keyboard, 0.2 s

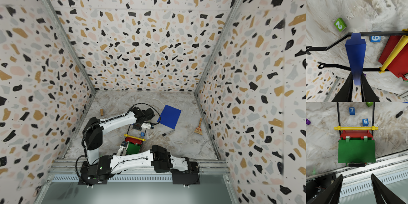R -153 753 168, 12 86 49, 97 0 -23, 64. L -90 757 403, -16 93 33, -22 29 -93, 17. Camera 872, 3 76 64, 100 -4 0

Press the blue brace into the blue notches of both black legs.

L> x17
